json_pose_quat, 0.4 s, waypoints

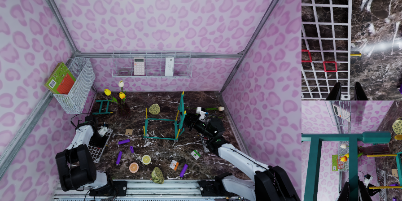R 330 -114 256, 68 73 -2, -3 0 -100, 12. L 226 384 61, -1 0 -100, -24 -97 0, 20. Camera -81 59 886, 63 1 -77, 0 -100 -1
{"right": {"position": [0.330, -0.114, 0.256], "rotation": [0.654, -0.661, 0.269, -0.250], "gripper": 0.012}, "left": {"position": [0.226, 0.384, 0.061], "rotation": [0.001, -0.993, 0.120, 0.003], "gripper": 0.020}}

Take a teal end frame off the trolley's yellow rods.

{"right": {"position": [0.329, -0.115, 0.265], "rotation": [0.660, -0.655, 0.265, -0.256], "gripper": 0.000}, "left": {"position": [0.225, 0.384, 0.061], "rotation": [-0.002, -0.993, 0.118, 0.006]}}
